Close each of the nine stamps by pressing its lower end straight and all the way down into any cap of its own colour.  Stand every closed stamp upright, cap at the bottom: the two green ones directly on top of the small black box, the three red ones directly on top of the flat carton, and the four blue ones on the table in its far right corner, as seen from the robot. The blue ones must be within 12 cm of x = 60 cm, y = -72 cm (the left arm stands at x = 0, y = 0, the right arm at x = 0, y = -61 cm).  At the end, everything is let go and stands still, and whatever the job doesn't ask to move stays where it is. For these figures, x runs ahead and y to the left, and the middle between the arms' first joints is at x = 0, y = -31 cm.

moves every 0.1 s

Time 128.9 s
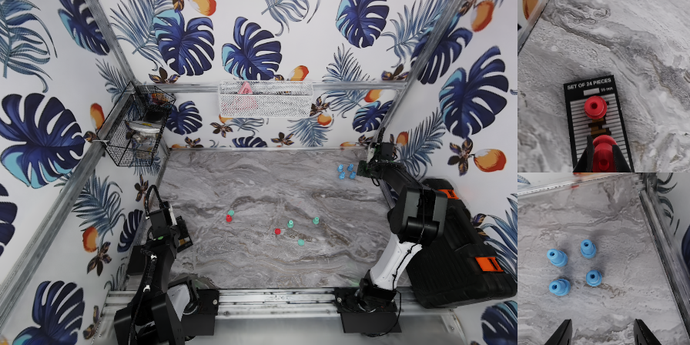C551 R621695404521578559596494473047 L421702347473579556592503540016

L500525501499503500490
L500518501
L500513500
L500513498
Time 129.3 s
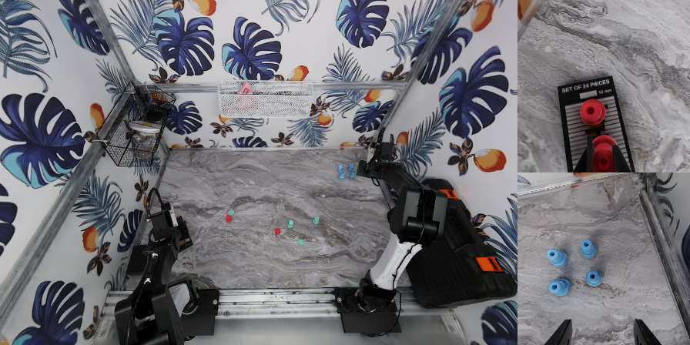C551 R621695404521578559596494473047 L421704348474577558592503538016

L501514496
L501515494497501499490
L501515493496501499490
L502515493496501499490
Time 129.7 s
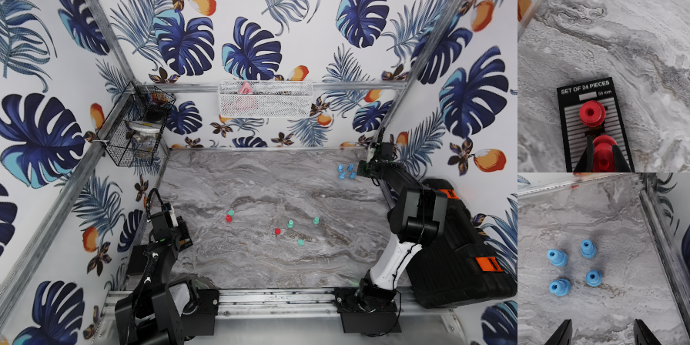C551 R621695404521578559596494473047 L421705348474577558593503537016

L501512494496500500490
L500507497
L500503499
hold
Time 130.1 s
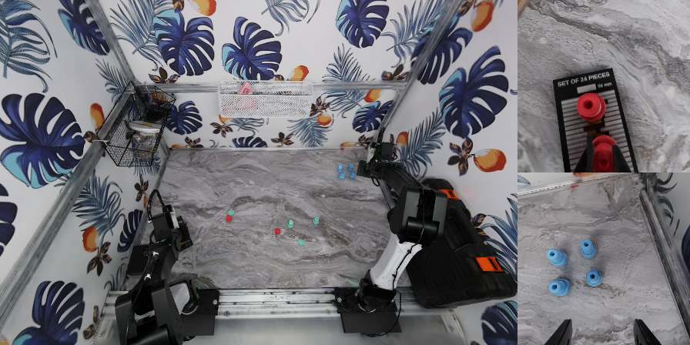C551 R621695404521578559596494473047 L421707347475578557593503537016

hold
hold
L499500499500500500533
L499500499500500500533
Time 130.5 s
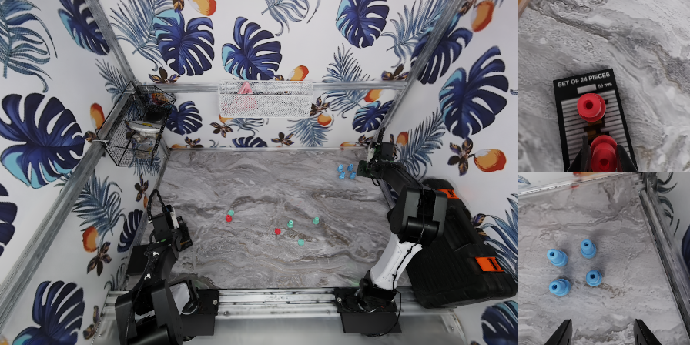C551 R621695404521578559596494473047 L421708347475578557593503537035

L500499499500500500525
L500497499
L500491500
L500484500
